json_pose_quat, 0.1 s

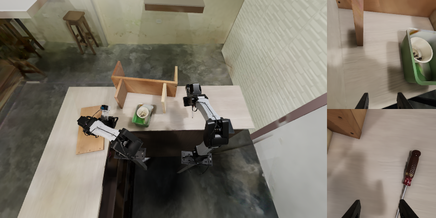R 383 -152 452, 48 12 -87, 25 -97 0, 50. L 190 346 479, 72 -22 -66, -12 -97 20, 37. Camera -170 6 1317, 48 2 -88, 7 -100 2
{"right": {"position": [0.383, -0.152, 0.452], "rotation": [0.030, -0.960, -0.122, -0.252], "gripper": 0.050}, "left": {"position": [0.190, 0.346, 0.479], "rotation": [0.116, 0.910, -0.016, 0.399], "gripper": 0.037}}

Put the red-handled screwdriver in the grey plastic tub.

{"right": {"position": [0.429, -0.203, 0.445], "rotation": [0.077, -0.951, -0.022, -0.300], "gripper": 0.051}, "left": {"gripper": 0.038}}
